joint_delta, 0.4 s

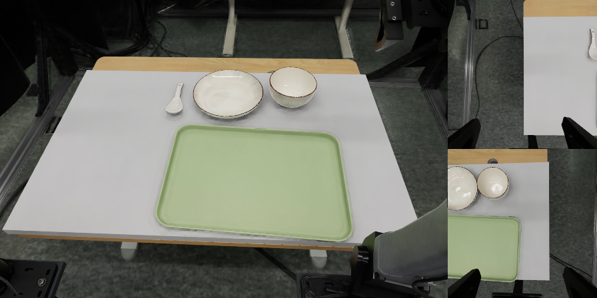R joints -12 78 99 -86 -6 -11, 277 -347 302, 44 3 -90, 1 -100 -2, 91. L joints 11 77 97 -82 5 10, 282 354 300, 46 2 -89, 0 -100 -2, 91. Camera -142 -105 562, 63 5 -78, 5 -100 -3

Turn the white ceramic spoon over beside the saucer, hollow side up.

R500500500500500500501 L507487502496527496501
